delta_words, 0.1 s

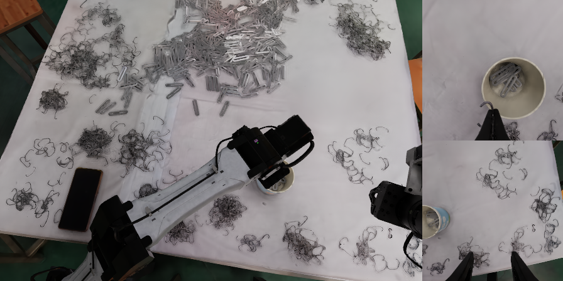R 356 541 84, 13 92 38, 94 0 -33, 45. L 146 648 181, 28 94 19, 57 0 -82, 3. Camera 761, 1 93 35, 100 -1 0

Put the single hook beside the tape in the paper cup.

R right 0 tipaway 0 close 1 L right 26 up 9 near 7 tipaway 1 cw 3 tipright 1 close 3
